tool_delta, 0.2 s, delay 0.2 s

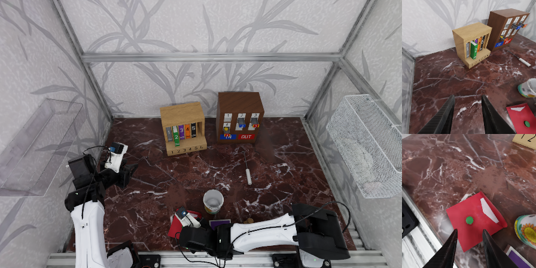R -49 832 231, -48 74 47, 70 0 71, 44. L -261 659 405, 37 50 78, 91 -1 -42, 44. Camera 889, 0 77 64, 100 0 0

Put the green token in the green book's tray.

R498500514499500500501 L500500500500500500501
